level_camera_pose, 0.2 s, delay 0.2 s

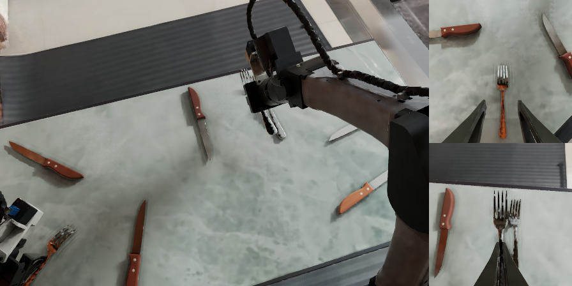R 102 634 442, -18 86 47, 94 0 35, 7. L -341 628 92, 22 90 38, 86 1 -52, 52. Camera 701, 0 89 45, 100 0 0
R525659361482586547594500535007 L415657273522590538586501448052

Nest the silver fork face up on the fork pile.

R526659360482587546594500535000 L415657273523590537585500448052
